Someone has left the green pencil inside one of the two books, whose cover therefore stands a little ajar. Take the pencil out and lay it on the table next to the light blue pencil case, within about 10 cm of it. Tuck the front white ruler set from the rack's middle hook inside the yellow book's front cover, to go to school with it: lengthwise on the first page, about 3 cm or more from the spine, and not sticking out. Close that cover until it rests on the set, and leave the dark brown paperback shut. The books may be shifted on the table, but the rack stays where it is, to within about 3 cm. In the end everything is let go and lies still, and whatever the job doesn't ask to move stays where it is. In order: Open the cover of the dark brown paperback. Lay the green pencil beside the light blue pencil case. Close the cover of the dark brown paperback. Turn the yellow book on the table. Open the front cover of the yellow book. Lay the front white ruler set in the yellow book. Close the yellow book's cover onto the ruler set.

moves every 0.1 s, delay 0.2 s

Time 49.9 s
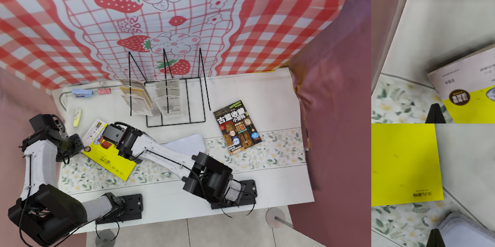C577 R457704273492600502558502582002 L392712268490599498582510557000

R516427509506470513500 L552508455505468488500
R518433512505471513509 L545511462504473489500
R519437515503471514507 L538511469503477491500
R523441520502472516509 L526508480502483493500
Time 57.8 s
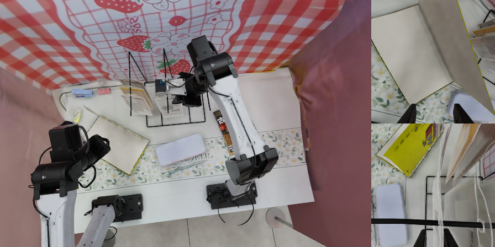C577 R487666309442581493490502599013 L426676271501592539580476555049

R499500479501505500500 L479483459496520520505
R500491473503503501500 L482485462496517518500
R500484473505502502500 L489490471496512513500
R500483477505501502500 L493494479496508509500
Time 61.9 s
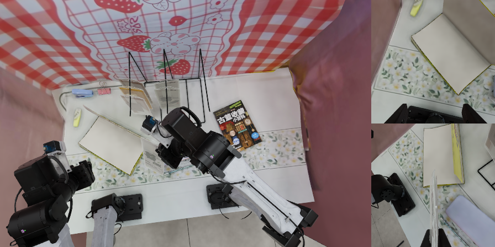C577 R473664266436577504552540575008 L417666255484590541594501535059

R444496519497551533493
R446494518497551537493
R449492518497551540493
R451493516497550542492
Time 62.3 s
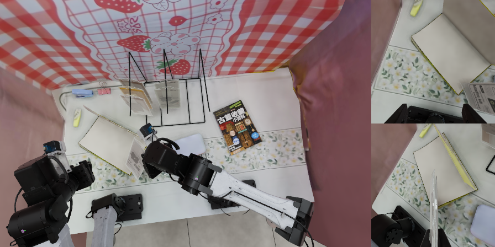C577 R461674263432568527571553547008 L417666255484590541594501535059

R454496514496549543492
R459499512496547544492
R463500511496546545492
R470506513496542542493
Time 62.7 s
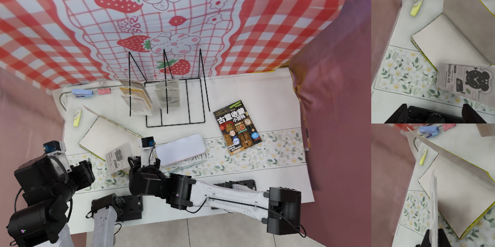C577 R447683262433552553568572516008 L417666255484590541594501535059

R476513515496539539493
R486516520496534533493
R491518523497529529493
R493509520499522522492
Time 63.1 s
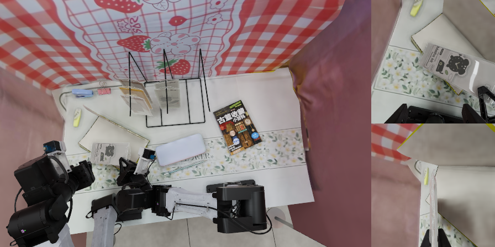C577 R439695264443538573549587493008 L417666255484590541594501535059

R494505517501516516493
R496499511502511510493
R497495509502508507493
R497493507502506506493
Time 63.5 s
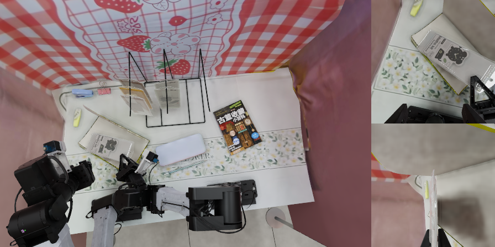C577 R438701267449533579535592484008 L417666255484590541594501535059

R497493507503505505493
R497493507503505504493
R497493507503505504493
R498494506503504503493
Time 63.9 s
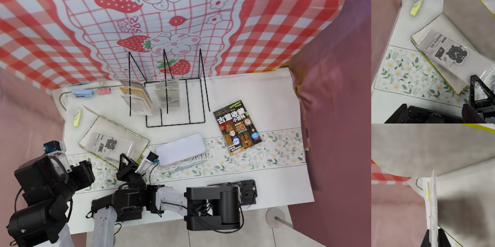C577 R438700267449532580532593484008 L417666255484590541594501535059

R499496504502503502493
R500497503
hold
hold
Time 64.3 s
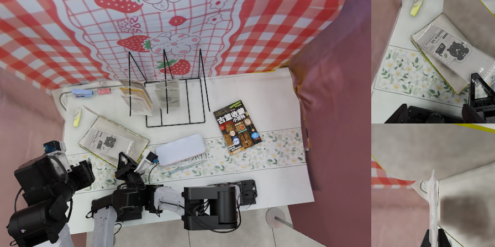C577 R438699268452528583529594484008 L417666255484590541594501535059

hold
hold
hold
hold
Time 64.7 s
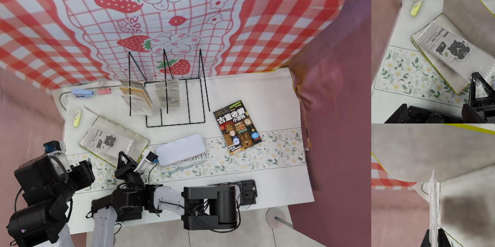C577 R438698269452528583529595485008 L417666255484590541594501535059

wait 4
R498506499501502502493
R497511500502505504493
R497517499502504503493
R498517498501503503492
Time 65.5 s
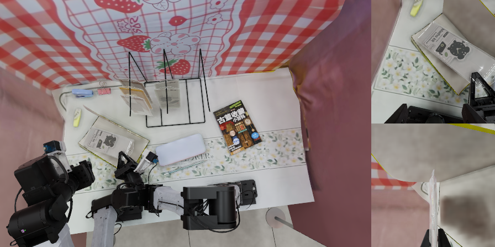C577 R437700269453528584529594485008 L417666255484590541594501535059

R499507498500502504514
R500503497500501502509
R500502497500500501506
R500500497
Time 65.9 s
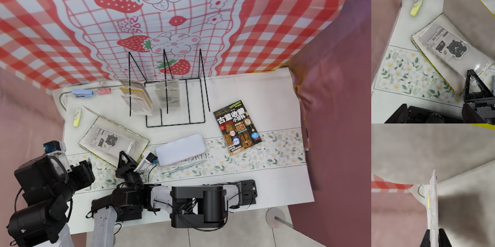C577 R437705270455526585528595485019 L417666255484590541594501535059

R500500497
R500501497
R500501497
R500507495497498496507
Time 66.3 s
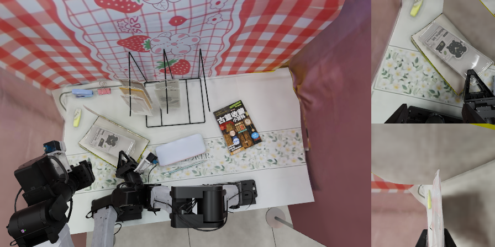C577 R437704270455526585527595485016 L417666255484590541594501535059

R500513493494496491507
R497522486488489485518
R493528479483481481514
R492526478481478482517
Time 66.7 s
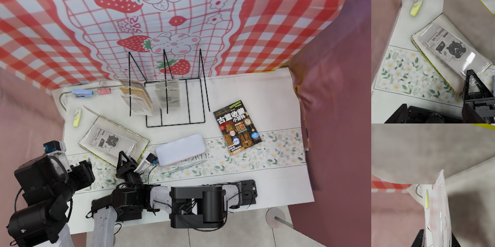C577 R436707269455531584532593483029 L417666255484590541594501535059

R493520479481479485510
R502509483486485492507
R513501488491492496500
R526498486495496498500
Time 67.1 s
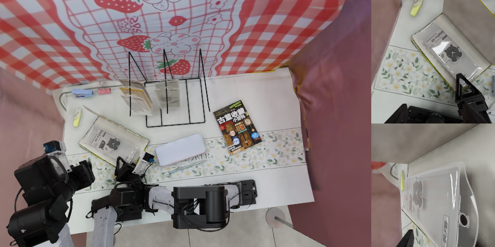C577 R434715262448550569549584476046 L417666255484590541594501535059

R536499484496498497500
R538495482497498497500
R536488481498498498500
R528484486
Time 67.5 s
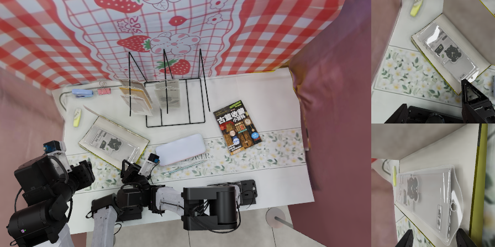C577 R443715258447554565552582475047 L417666255484590541594501535059

R522485491
R516492497
R514499500500501497500
R512501501
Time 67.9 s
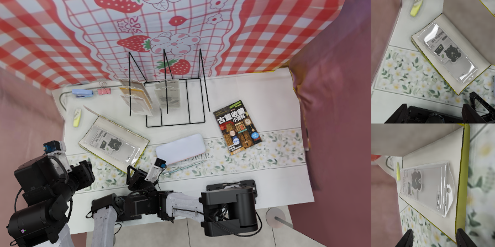C577 R447710254444554564551582475047 L417666255484590541594501535059

R510501501
R509499501
R509499501
R508499501
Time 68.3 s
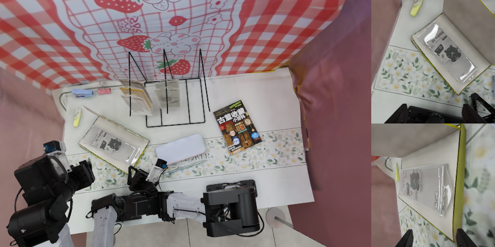C577 R448710254445554564552582474047 L417666255484590541594501535059

R505499501
R502501500
hold
hold
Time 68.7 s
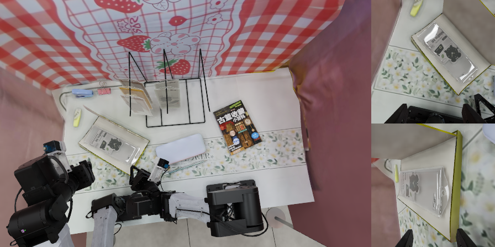C577 R450710254446555564552581474047 L417666255484590541594501535059

hold
R506500499501496496500 L501501507499499499500
R512500499501492492500 L501503514497498498500
R527495500503485484500 L503506530493499495494
R538491500503479478500 L505508544490500494494
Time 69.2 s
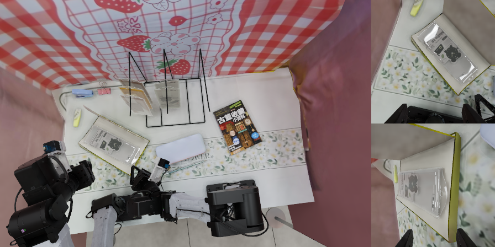C577 R452710254447556564555580476047 L417667256485591540593500536059

R555488502505472472500 L506506551489500495478
R568488504506468467500 L508504552491500496481
R578491502507465464506 L508502549492499497472
R581493500508462462506 L509501546493499498482
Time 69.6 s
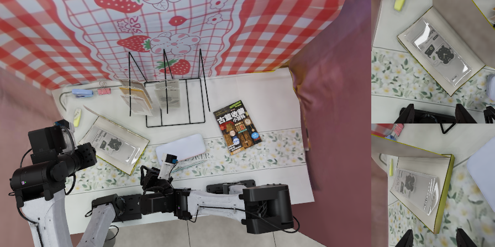C577 R467702256445562556571570492047 L420672271494597523595498533036

R583497496508461461507 L511503547492499498473
R585500494508460460500 L512507547490499497482
R583499490509462462505 L513509546490499497495
R578491487509463466500 L513509544489500497500
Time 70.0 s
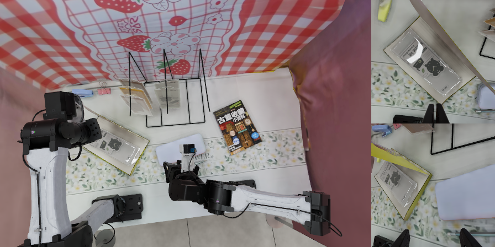C577 R492694260449571549585548520056 L423675287497599514595498532000

R569488483509466469500 L512507531491500498500
R564487481508469472500 L510504520492500498500
R552489479507474476500 L508501504494500499500
R543489481506479480500 L506497498496500499500
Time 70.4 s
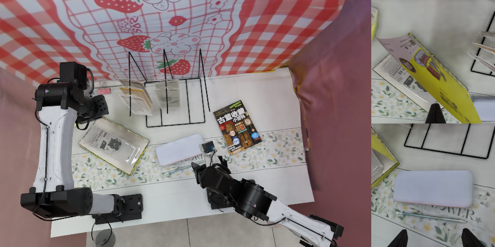C577 R516689260459578547588519544059 L425679302498600507595499532000

R525491482504483487500 L506498494496500499500
R514491486502488493500 L505498495497500499500
R502492489501489498500 L505498495497500499500
R495492492501491501500 L505498496
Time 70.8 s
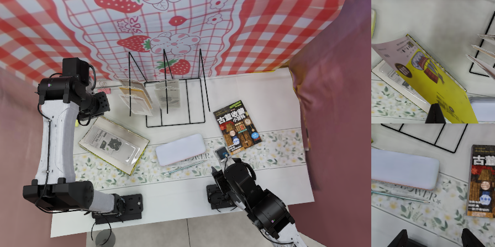C577 R530687257472582550587500550059 L425679302498600506595500532000

R492492495501493503500 L504498496
R491491497501494504500 L503500497
R492491498501496505500 L501501498
R493491499501498505500
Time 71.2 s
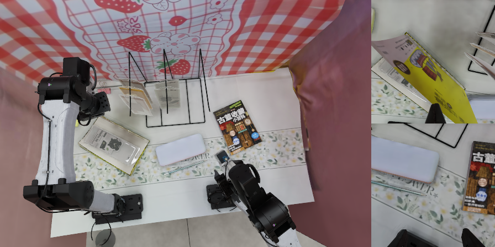C577 R530687255471583547584498555059 L426678302499600505595499532000

R493492500501498504500
R494494500501497503500
R496497500
R497498501
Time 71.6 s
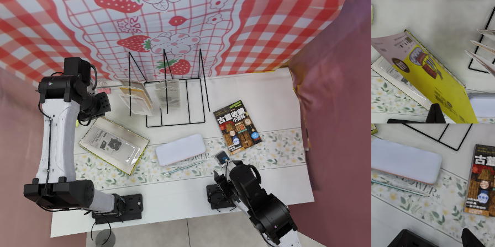C577 R529686255468582548583500556059 L426678301499600503595500532000

R498499502
R499499502
R499499502
hold
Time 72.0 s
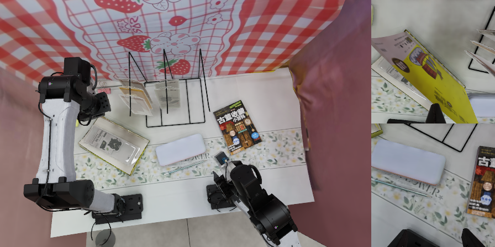C577 R529685255467582547582501557059 L426678301499600503595500532000

hold
hold
hold
hold
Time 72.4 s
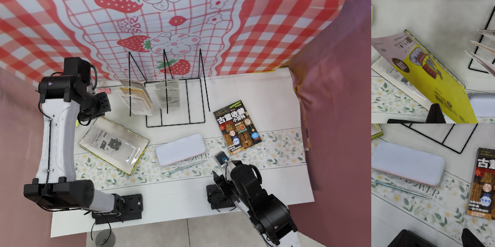C577 R528685255466581547582501557059 L426678301499600503595500532000

L501506502
L502511504
L503523505
L503534504498500499500
L502534502497500499500
L501527503
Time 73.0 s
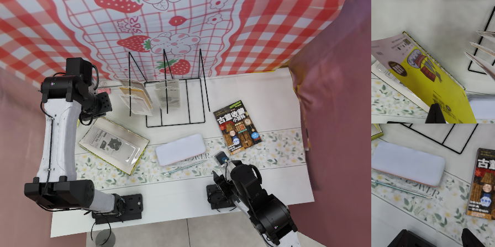C577 R528685255466581547582501557059 L427683302499600502595500532000

L498518498
L495514492499501500500
L488514477
L482513466
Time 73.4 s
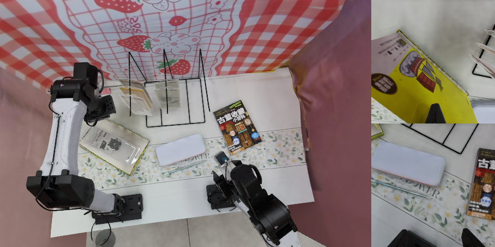C577 R528685255466581547582501557059 L427690301500600500595500532000

L477518457
L476521457504500501500
L480532464504501501500
L483540472503501501500
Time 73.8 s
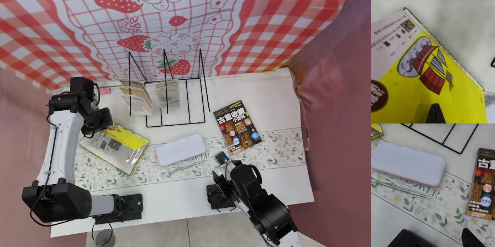C577 R528685255466581547582501557059 L422696288501600497594500533000

L487541482503501501500
L490537489503501501500
L493528497505501502500
L495522500506501502500
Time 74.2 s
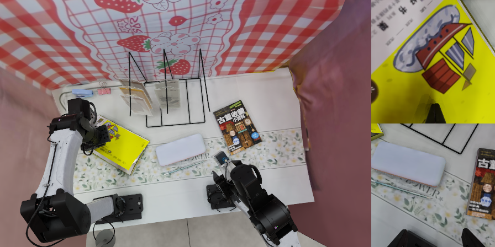C577 R528685255466581547582501557059 L418709278502600494594500534000

L496517501505501501500
L497515499504501501500
L497509499
L497506498
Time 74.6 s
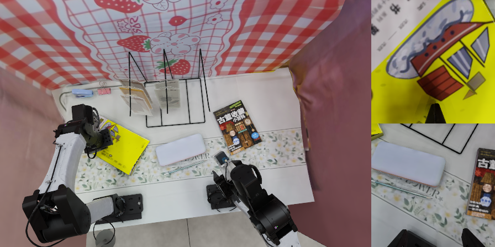C577 R528685255466581547582501557059 L418715278501600497594500534000

L498497496500500500500
L498491494
L498479493499500500514
L498468494500500500509
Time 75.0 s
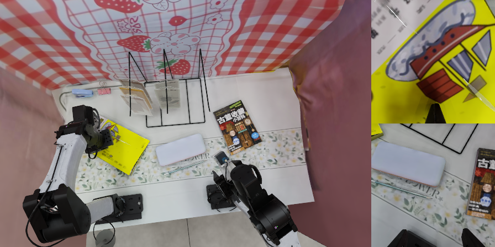C577 R528685255466581547582501557059 L418716278501600498594500534000

L498461493501501501520
L499460489501501501512
L500463484499501500524
L501464482498500500516
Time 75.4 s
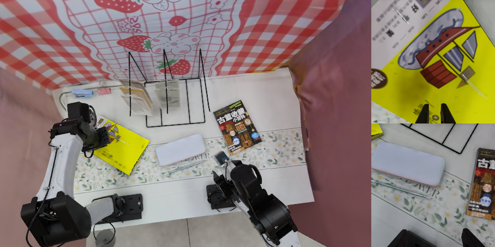C577 R528685255466581547582501557059 L418706279500600500594500534022

L501465482499500500523
L501466481499500500515
L501472483500500500515
L500477485500500500507
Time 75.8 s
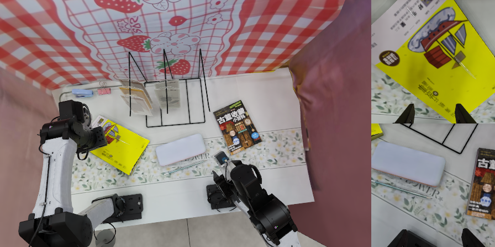C577 R528685255466581547582501557059 L418695276500600501594499533052

L500487488
L499492491
L499496493
L498496495
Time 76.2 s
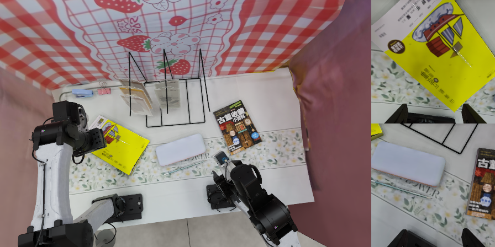C577 R528685255466581547582501557059 L419690274500600500594500534059

L498496496
L498496496
L499496497
L499498498
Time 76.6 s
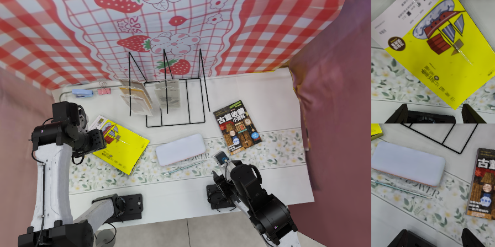C577 R528685255466581547582501557059 L418690273500600500594500534059

hold
hold
hold
hold
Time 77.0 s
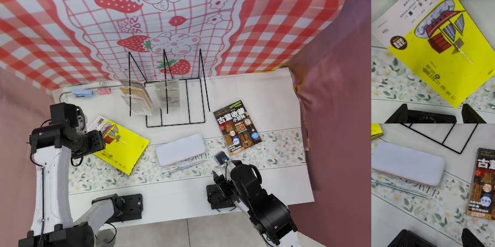C577 R528685255466581547582501557059 L418689273500600501594499533059

hold
hold
hold
hold
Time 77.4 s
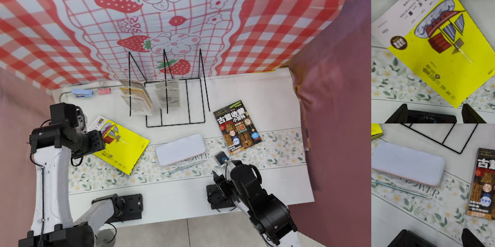C577 R528685255466581547582501557059 L418689273500600501594499533059

hold
hold
hold
hold
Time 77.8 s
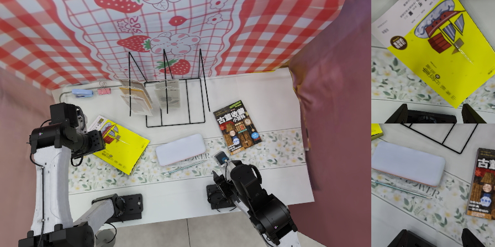C577 R528685255466581547582501557059 L418689273500600501594499533059

hold
hold
